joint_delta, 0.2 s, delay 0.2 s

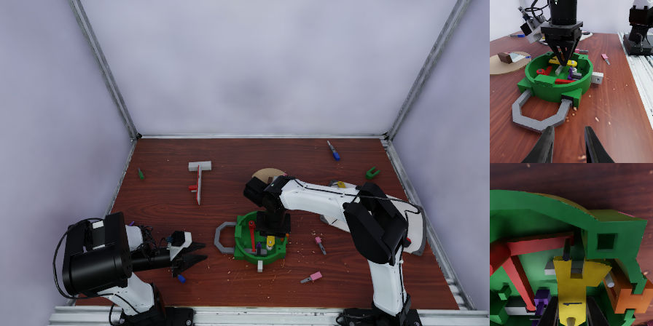R joints 48 115 83 -58 0 53, 246 -17 48, 0 2 -100, -8 -100 -2, 23. L joints 20 88 21 -41 76 108, 174 193 81, 25 -94 -24, -97 -26 1, 32. Camera -155 47 862, 66 2 -75, 1 -100 -2

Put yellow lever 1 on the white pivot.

R500510497508501498477 L500500500500500500499
